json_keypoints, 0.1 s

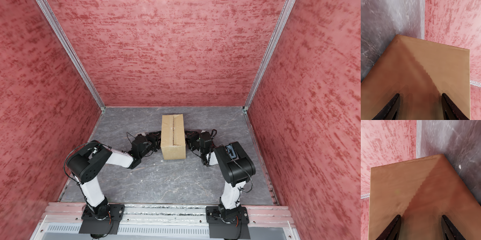R 402 -111 99, 74 60 -30, -32 -8 -94, 53. L 397 51 102, 82 -50 -28, 32 -2 95, 55. Camera -134 -109 878, 65 4 -76, 3 -100 -3
{"right": {"points": [313.2, -183.1, 135.0, 414.0, -108.4, 133.7, 390.7, -114.1, 64.4]}, "left": {"points": [298.4, 110.5, 136.1, 408.6, 50.3, 137.4, 385.0, 51.5, 66.7]}}

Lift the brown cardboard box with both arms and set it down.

{"right": {"points": [313.6, -168.3, 136.8, 407.9, -85.4, 140.2, 386.0, -90.7, 69.5]}, "left": {"points": [292.5, 99.5, 132.1, 397.7, 30.9, 133.1, 373.6, 33.1, 62.9]}}
